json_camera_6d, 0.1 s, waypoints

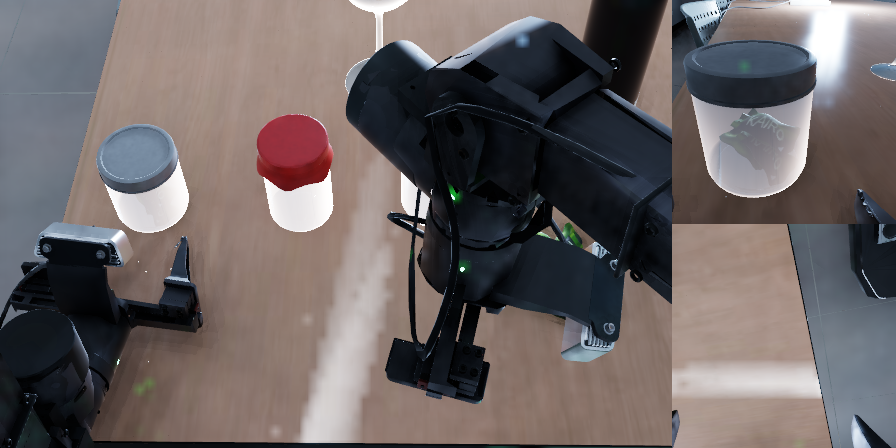R 78 73 634, -2 56 83, -28 79 -55, 86. L -187 20 832, 18 -74 64, 98 12 -14, 86. Camera 705, -5 -58 -81
{"right": {"position": [0.078, 0.073, 0.634], "rotation": [0.961, 0.236, -0.142, -0.275, 0.791, -0.547], "gripper": 0.086}, "left": {"position": [-0.187, 0.020, 0.832], "rotation": [-0.028, -0.659, -0.751, 0.983, 0.119, -0.142], "gripper": 0.086}}

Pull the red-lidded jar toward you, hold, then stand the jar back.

{"right": {"position": [0.078, 0.073, 0.634], "rotation": [0.960, 0.242, -0.143, -0.280, 0.791, -0.544], "gripper": 0.086}, "left": {"position": [-0.090, 0.023, 0.808], "rotation": [-0.027, -0.620, -0.785, 0.928, 0.275, -0.250], "gripper": 0.086}}
